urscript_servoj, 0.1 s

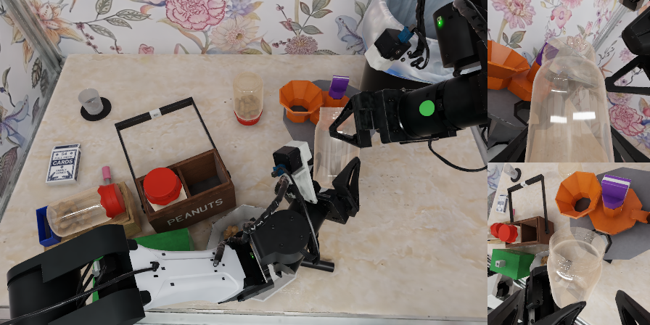R joints 14 86 99 -74 -22 5, 310 -158 292, 34 48 -81, 33 -86 -38, 94. L joints -67 112 58 58 -36 -31, 295 -133 215, 86 -51 7, -46 -70 54, 71. Camera 3 -1 710, 51 3 -86, 3 -100 -2
servoj([0.2482, 1.5045, 1.7246, -1.2866, -0.3906, 0.0881]) # right
rq_move(2) # right
servoj([-1.1660, 1.9521, 1.0157, 1.0152, -0.6223, -0.5419]) # left
rq_move(65) # left

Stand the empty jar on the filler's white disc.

servoj([0.2730, 1.5161, 1.6320, -1.1849, -0.3778, 0.1252]) # right
rq_move(0) # right
rq_move(176) # left
